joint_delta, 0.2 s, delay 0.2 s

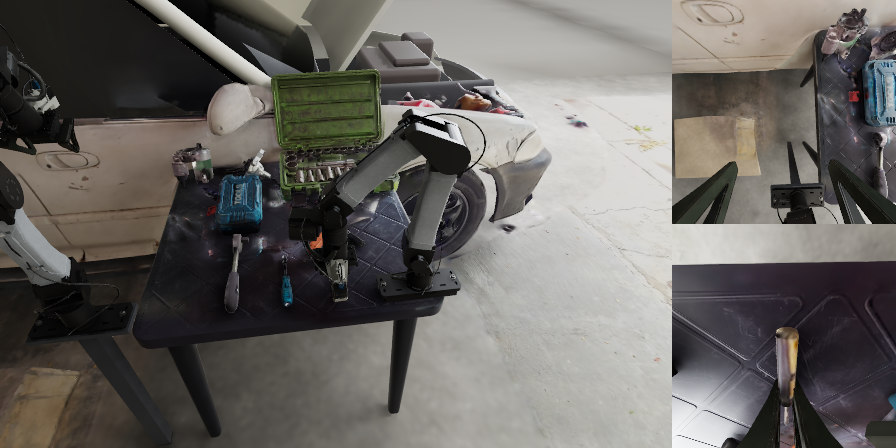R joints 78 85 38 -44 0 -102, 42 -190 15, -1 -1 -100, 1 100 -1, 13. L joints 12 78 98 -85 6 12, 273 431 309, 43 -1 -90, -2 -100 0, 92. Camera -593 -101 730, 76 -11 -64, -14 -99 0

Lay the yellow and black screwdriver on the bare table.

R500500500500500499534
